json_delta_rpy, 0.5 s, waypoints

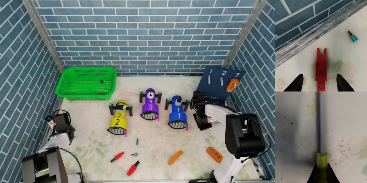R 329 -338 16, 9 -31 -95, -98 -21 -3, 15. L 281 465 52, 41 53 -74, 79 -61 1, 56. Camera -106 45 886, 63 0 -78, -1 -100 0

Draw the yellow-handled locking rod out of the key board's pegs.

{"right": {"position": {"x": -3.5, "y": -2.7, "z": 1.1}, "rotation": {"roll": -0.9, "pitch": 0.6, "yaw": 0.0}, "grip": 0.00}, "left": {"position": {"x": -3.6, "y": -4.7, "z": -5.7}, "rotation": {"roll": -1.6, "pitch": 1.5, "yaw": -1.1}}}
